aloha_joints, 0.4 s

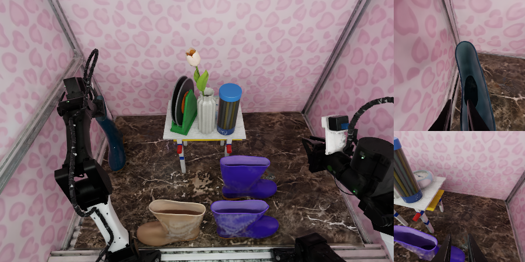R joints 15 44 79 -53 3 1, 229 -257 415, 92 19 -34, 20 -98 0, 21. L joints 20 114 120 -50 0 10, 508 487 292, 68 26 -69, 22 -96 -14, 21. Camera -119 55 892, 64 1 -77, -1 -100 -2
[0.352, 1.984, 2.100, -0.870, -0.008, 0.181, 0.23, 0.254, 0.775, 1.371, -0.929, 0.048, 0.010, 0.23]

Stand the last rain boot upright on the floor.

[0.327, 2.031, 2.136, -0.914, -0.080, 0.110, 0.24, 0.254, 0.775, 1.371, -0.929, 0.048, 0.010, 0.23]
